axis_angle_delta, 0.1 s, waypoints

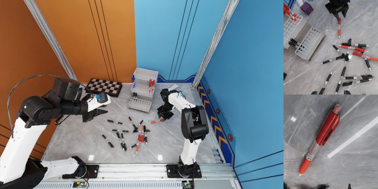R 318 -203 77, -10 16 -98, -74 -68 -3, 34. L 189 114 404, 39 -63 -68, -92 -25 -29, 28. Camera -126 -55 878, 65 0 -76, 0 -100 0

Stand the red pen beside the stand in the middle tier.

right position: 3.0 -0.4 1.7; rotation: -0.09 0.01 -1.00 29.0; gripper: 3.5
left position: 0.1 0.0 0.0; rotation: -0.50 0.11 0.86 0.7; gripper: 2.8
